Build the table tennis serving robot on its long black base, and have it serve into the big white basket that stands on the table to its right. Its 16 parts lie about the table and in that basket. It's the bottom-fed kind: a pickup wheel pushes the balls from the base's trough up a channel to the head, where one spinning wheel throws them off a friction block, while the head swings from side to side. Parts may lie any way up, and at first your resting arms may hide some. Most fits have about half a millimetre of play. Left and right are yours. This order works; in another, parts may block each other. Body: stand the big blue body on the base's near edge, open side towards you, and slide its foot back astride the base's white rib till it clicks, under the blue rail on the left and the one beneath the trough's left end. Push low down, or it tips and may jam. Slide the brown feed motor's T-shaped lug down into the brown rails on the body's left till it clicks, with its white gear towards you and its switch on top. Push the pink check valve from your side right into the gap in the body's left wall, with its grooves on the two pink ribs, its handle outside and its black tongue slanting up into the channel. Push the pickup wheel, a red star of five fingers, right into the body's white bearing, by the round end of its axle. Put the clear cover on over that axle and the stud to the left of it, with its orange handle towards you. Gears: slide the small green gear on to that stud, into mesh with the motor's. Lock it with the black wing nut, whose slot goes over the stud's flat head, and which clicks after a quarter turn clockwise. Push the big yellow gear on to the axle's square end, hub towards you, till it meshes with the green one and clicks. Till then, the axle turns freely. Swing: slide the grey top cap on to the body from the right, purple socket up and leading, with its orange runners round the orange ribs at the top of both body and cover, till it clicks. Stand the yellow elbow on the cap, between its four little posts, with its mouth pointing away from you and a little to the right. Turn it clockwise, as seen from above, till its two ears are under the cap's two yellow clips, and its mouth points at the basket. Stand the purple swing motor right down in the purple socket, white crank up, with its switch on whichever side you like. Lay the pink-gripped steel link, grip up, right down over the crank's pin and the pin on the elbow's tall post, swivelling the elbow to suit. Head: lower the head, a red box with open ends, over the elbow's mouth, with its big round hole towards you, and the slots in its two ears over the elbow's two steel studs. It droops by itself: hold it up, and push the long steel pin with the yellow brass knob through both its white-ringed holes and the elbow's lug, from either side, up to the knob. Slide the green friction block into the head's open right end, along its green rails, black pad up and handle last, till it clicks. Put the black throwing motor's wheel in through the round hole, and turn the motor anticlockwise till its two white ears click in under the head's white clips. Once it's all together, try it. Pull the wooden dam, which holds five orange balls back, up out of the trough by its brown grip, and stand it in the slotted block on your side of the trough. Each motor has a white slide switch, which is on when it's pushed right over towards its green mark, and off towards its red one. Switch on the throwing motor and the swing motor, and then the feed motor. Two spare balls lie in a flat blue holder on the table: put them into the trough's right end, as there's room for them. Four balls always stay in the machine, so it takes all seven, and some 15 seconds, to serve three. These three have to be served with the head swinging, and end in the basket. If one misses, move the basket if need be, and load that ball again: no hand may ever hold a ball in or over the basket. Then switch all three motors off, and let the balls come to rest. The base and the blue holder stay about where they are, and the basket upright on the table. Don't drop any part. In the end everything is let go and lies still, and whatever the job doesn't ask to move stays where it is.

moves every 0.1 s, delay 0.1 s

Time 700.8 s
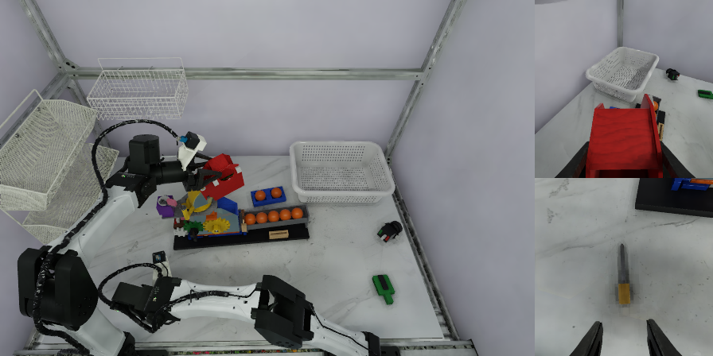C550 R429709322475581553594508532039 L466652385584533544547498412056

R505505499501500496500 L499502500
R503503500
R502501500
L500502499
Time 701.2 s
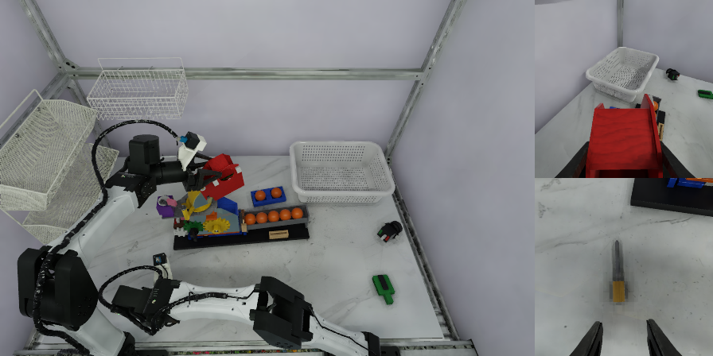C550 R431710322478582554595504532039 L466652385584533544547498412056

hold
L500502499
hold
hold
R500500500
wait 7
R496510502501499498500
R493517504501498495500
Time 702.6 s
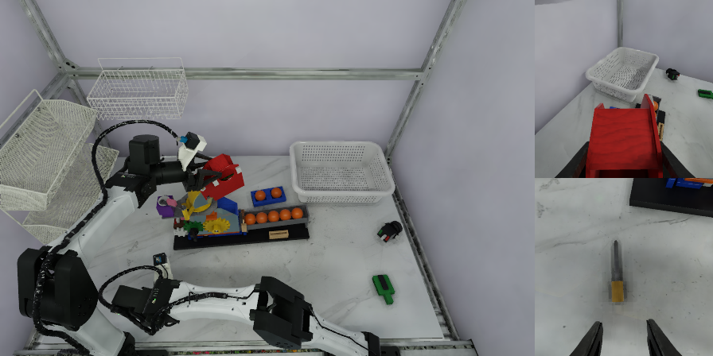C550 R431710322479581554595504532039 L467652385584533544547498412056

R491521505502498494500
R494519506501498494500
R499513506501498495500
R500507506501499497500
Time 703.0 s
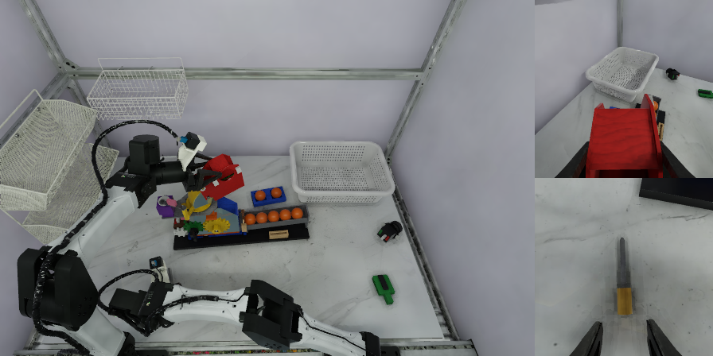C550 R428718323482582554594498534039 L467652385584533544547499412056

R500503507
R499504508
R499506508
R499507508
